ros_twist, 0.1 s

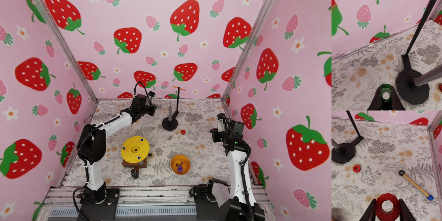R 290 -346 208, 75 8 -66, 10 -99 0, 34. L 503 21 190, 71 -46 -53, -53 -85 1, 14. Camera -126 -56 898, 64 0 -77, -1 -100 -1

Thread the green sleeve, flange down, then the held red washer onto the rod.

right_twist: {linear: {x: 0.000, y: 0.000, z: 0.000}, angular: {x: 0.00, y: 0.00, z: 0.00}}
right_gripper: {position: 0.028}
left_twist: {linear: {x: -0.042, y: -0.161, z: 0.153}, angular: {x: 0.00, y: 0.00, z: 0.00}}
left_gripper: {position: 0.009}
